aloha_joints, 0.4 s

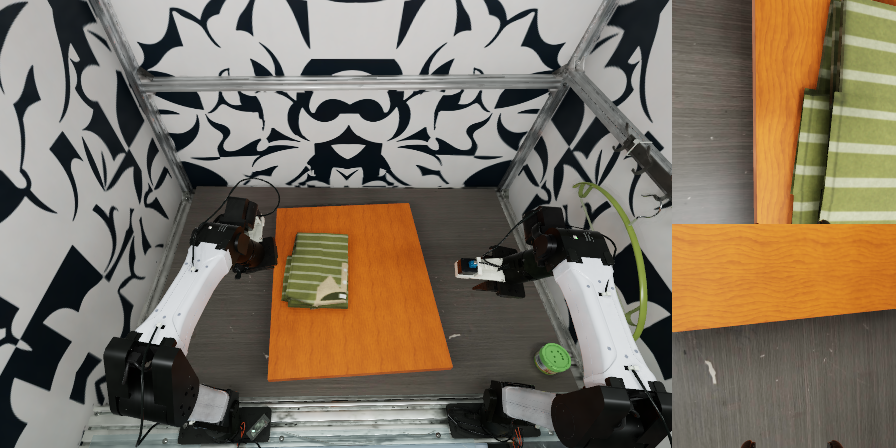R joints -7 72 77 -81 -23 -94, 242 -264 228, 27 36 -89, 96 -5 27, 33. L joints -11 82 74 -57 9 -17, 326 217 185, 38 -23 -90, 4 -96 26, 26. Camera -125 68 897, 62 -2 -78, -2 -100 1
[-0.197, 1.437, 1.295, -0.992, 0.156, -0.300, 0.28, -0.120, 1.258, 1.345, -1.408, -0.404, -1.635, 0.35]

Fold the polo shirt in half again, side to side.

[0.026, 1.436, 1.491, -1.242, 0.267, -0.058, 0.39, -0.120, 1.258, 1.345, -1.408, -0.404, -1.635, 0.37]
